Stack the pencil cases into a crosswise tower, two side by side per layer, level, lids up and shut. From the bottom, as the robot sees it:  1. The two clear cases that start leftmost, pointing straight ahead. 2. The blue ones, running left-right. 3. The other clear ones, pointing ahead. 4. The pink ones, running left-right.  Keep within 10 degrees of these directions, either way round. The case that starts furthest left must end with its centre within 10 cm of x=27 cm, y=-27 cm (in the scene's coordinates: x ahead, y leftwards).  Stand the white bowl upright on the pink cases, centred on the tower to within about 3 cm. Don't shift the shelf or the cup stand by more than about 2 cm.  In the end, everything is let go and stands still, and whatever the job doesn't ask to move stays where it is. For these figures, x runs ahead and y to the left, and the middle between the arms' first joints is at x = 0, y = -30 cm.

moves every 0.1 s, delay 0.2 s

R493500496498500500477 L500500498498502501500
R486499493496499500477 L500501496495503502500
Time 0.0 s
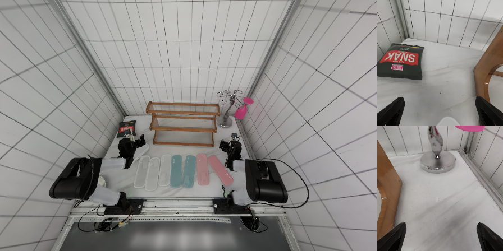C549 R578675364518542589598502479093 L404669367484533593598491520093

R471499484490499501488 L500500492489508503500
R460501475485499501500 L498497489485511505500
R447504466478499502500 L497496486478517508500
R443508460472500501500 L500499483472521510500
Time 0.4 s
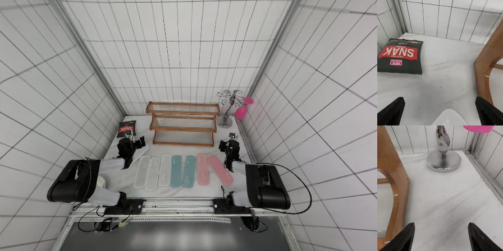C549 R571673362515544588599502483070 L404670365487539591598493517093

R441511454468502501500 L502507477466525511500
R444514449465504499500 L505514471461527511500
R448517444463505497500 L505518465458529511500
R451516444464505496500 L505518462457529511500
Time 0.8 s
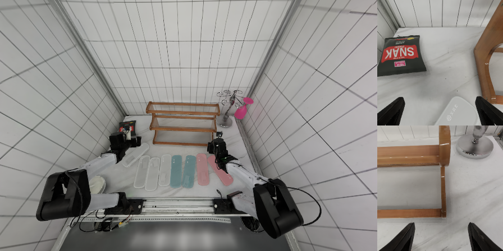C549 R545670354503561580600503494070 L401666363496558581600504501093

R453516443464505495500 L504520459456529511500
R454514443465505494500 L504520456456529510500
R452510444465504494500 L502517455457528510500
R449507444466503495500 L500513455458527510500
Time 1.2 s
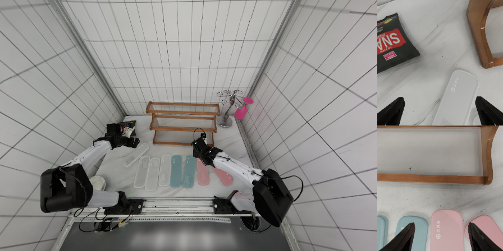C549 R521671341499582557600503498070 L400667358505584555596512474093

R448506443466502495500 L498510457462524510500
R448505442466501495500 L497507459466521509500
R455505446468501495500 L499504464473517507500
R462504449471501494500 L499501471479513505500
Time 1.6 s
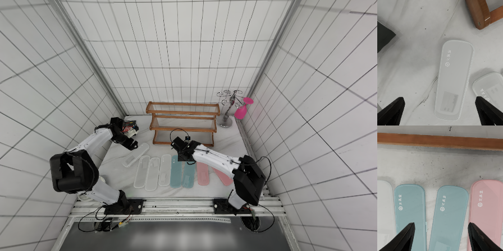C549 R497671328496594532600504502070 L399670351505598521586506449093

R478504458476501493500 L499499478486508503500
R488503466481501493500 L500498485491505502500
R502503475486502493500 L501498489494504501500
R509503483490502493500 L501498493495503500500
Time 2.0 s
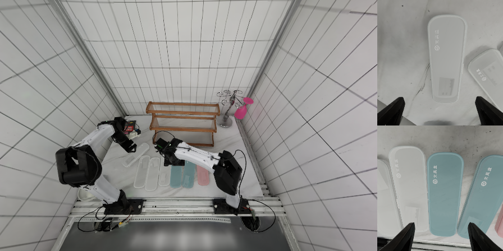C549 R480671317494599510600506504070 L399671345502600504580501439093

R511503487493502493500 L501498494496502500500
R510503490495501493500 L501499495497502500500
R509503492496501494500 L501500496
R509504492496501494500 L501500498
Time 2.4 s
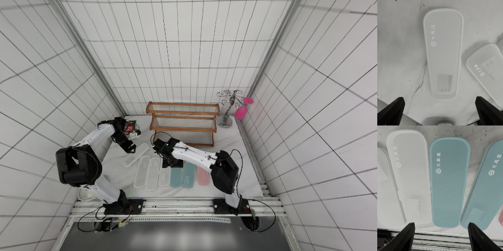C549 R479671314495600504600505503070 L399671343501600501578499438093

R508504493496501494500
R506502494497500496500
R504500497
R503499498
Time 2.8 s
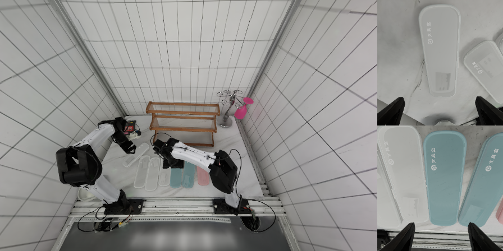C549 R480672313499600501600501502070 L399671342501600499578498437093

hold
hold
hold
hold
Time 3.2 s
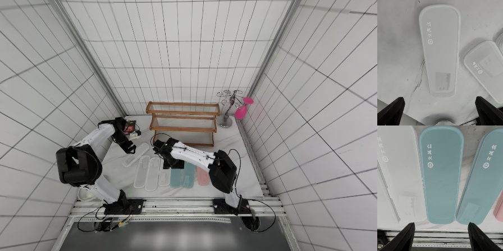C549 R481672312500600500600500502070 L399671342501600499578498437093

R500501494 L498506497500499500500
R500503488 L496512494
R500508473 L493525487500497500500
R500509463 L491535481500497500500
R498507457502501503500 L491539485501497500500
R495506456503502505500 L492536494505498501500
R494511461503503505500 L494530503507499501500
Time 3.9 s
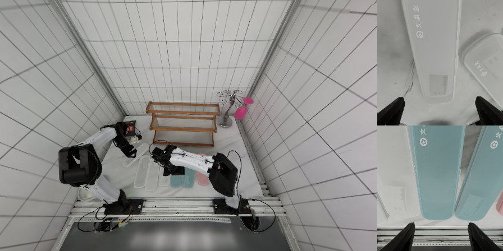C549 R483677302504600498600496505070 L398680337502600494578495438093

R495515464503504505500 L495528505506499501500
R495523479502505505500 L495523506505499501500
R494529491502505505500 L496522504503499501500
R493528500502504505500 L497518500
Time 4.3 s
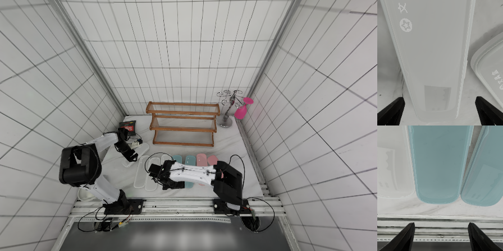C549 R483682287504600499600496507070 L398689336502600498579497438093

R492526504502503505500 L497514499
R492523504502502504500 L497510498
R495522504501502502500 L498507497
R496518504 L498503495499499500460
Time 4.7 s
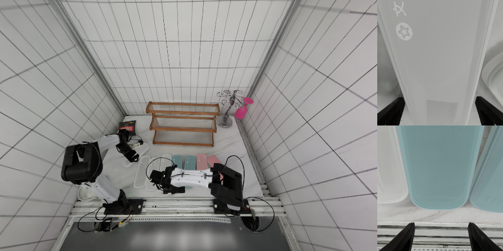C549 R483689285502600499600498504070 L397693338501600500579499438093

R498515504 L498500494499499500460
R499511503 L498500493499499500460
R500509502 L498500494499499500460
R500507506 L498494494499499500460
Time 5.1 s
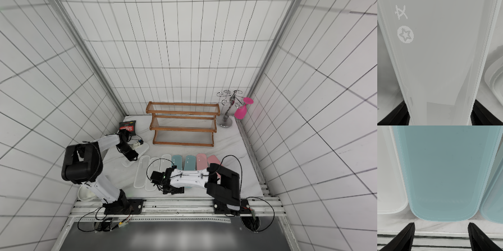C549 R481693285500600500600500504070 L397693338501600500579500438072

R501506510 L498487494499499500460
R501505509 L498473494
R501504508 L498460495
R500504505 L498457497
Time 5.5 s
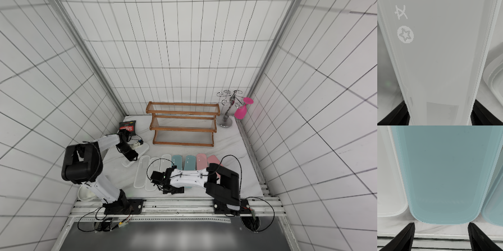C549 R481693286500600500600500503070 L397693338501600499579498438072

R499505504 L498462496
R500505505501500500523 L499477492
R500505506501500500523 L499488490
R499506512 L499492492
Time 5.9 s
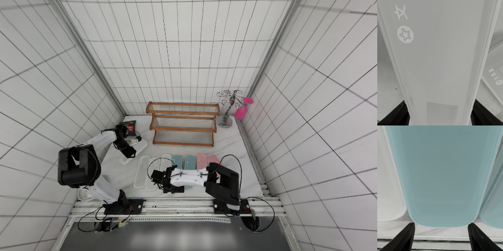C549 R481693286500600500600500502075 L397682339501600501579500438072

R499507519501500500492 L499492495
R499508527501499500492 L498492497
R497507531501499501495 L498492498
R495505530 L498493498
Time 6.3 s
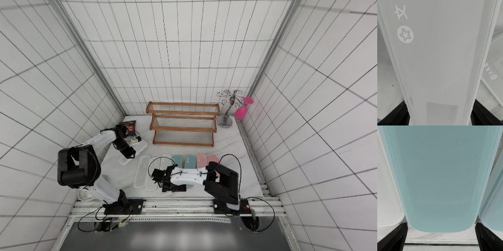C549 R482694288501600499600499502087 L397682337501600498579498438072

R495505528502498502500 L498496499
R496504519502497501500
R496503512502497501500
R496502508
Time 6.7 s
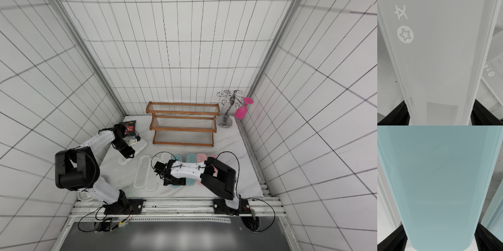C549 R482696296501600499600499501085 L397680337501600500579499439072

R496502507
R497500507501499501460
R497498507501499501460
R506498508501500501460
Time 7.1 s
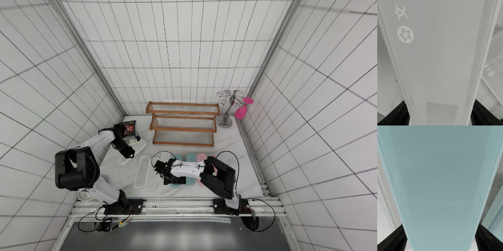C549 R482696297501600499600499502078 L397680337501600500579499439072

R514499507501500500460
R529499508501500500460
R542498508
R550498509501501500490
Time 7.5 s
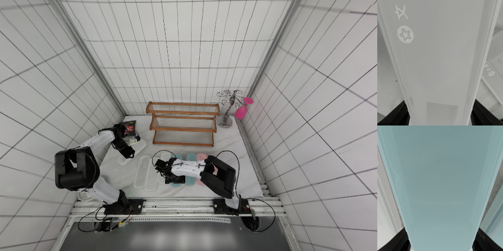C549 R483696298500600499600500502072 L397680337501600500579499439072

R550499510
R547498509
R546498509
R546498508 L508501497499498499490
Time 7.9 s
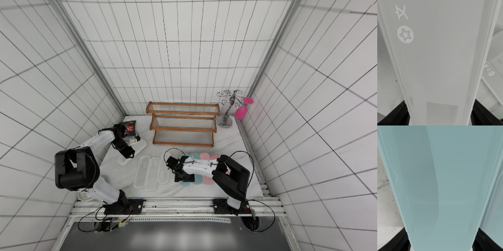C549 R498696301501600499600499500072 L397680337501600500579499439072

R545498508502499501490 L515502496499497499490
R540498507 L532502491499493499490
R535498507502498501490 L547501488500490500490
R527498506502498501490 L564499485502485500490
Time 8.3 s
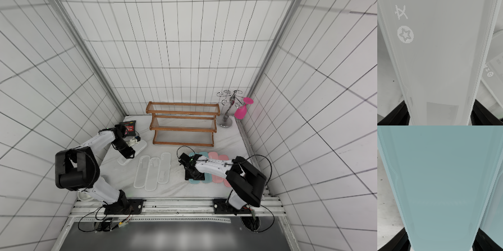C549 R514695303501600499600499498072 L398680336501600498580498440072

R521499505502498501490 L571497484503481500490
R515499503502497501490 L575498483503477500490
R512500502 L576500483502474500490
R508492501 L575501483502472499490
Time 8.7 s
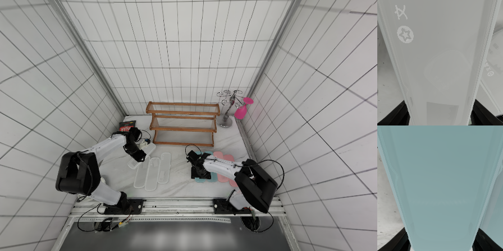C549 R522695305500600499600500498072 L419681330500600497584498445072

R506484501 L575501483502471499490
R507470500 L576502483502470499490
R508458501 L578502485501470499490
R527460502 L580502487501470499490
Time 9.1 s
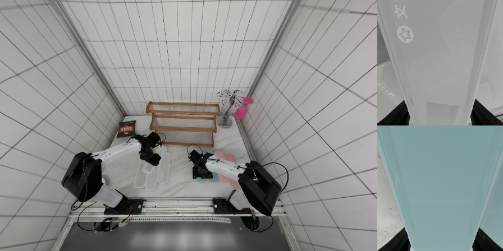C549 R523693305500600499600500500072 L444681322499600499592500460072

R547468499 L580502486501471499490
R564484495498500497490 L572502486501473499490
R568496490497497496490 L562502485500475500490
R554504488496495496490 L544502488499479500490
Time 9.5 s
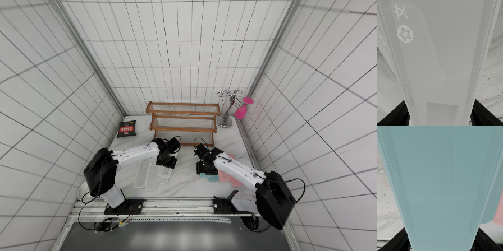C549 R531681308496600503600504496072 L470682317500600500598500480072

R539505490497493497490 L531502491499483501490
R520503494499492498490 L515501494499488502490
R510502496500493499490 L507501496499492502490
R506502497501495499490 L502501497499496502490
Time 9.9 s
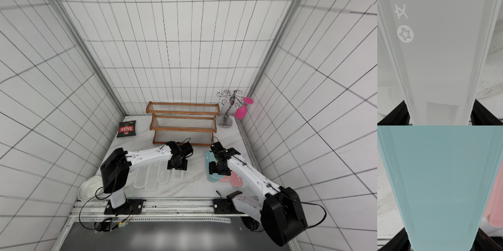C549 R547681306499600500600501494072 L485682314502600500600498496072

R505501497 L502502498499498502490
R504501497 L502502498
R504501498 L503502498
R504501499 L503502498
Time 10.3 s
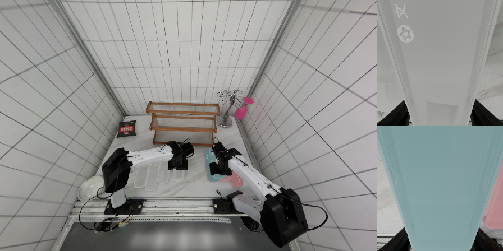C549 R548681306499600500600501499072 L486682313501600500600499501072

R503501499 L501501499
hold
hold
hold
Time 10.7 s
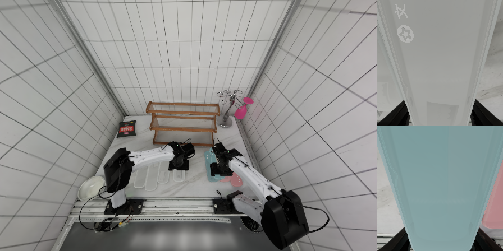C549 R549681305500600501600500500072 L486683313500600499600500501072

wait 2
L500507504
L500514507
L500522508
L501526507
L499525505
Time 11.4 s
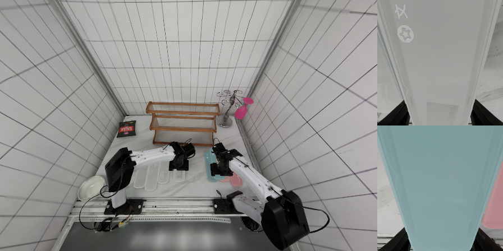C549 R549681305500600501600500500072 L487685313499600499600501501072

L498523503
L499517503
L499513503
L498510503
